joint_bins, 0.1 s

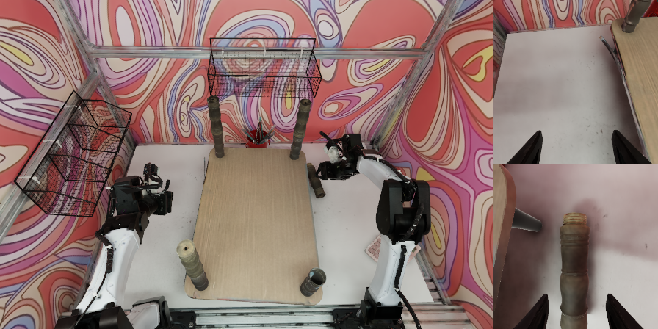R joints -1 121 93 -38 -18 -4, 495 -261 79, 40 30 -87, 16 -95 -26, 56. L joints 10 64 46 -21 12 11, 342 326 190, 77 -8 -63, -10 -99 0, 65. Camera -112 61 894, 63 -2 -78, -2 -100 1

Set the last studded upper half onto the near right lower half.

128 128 128 128 128 128 157 128 128 128 128 128 128 186
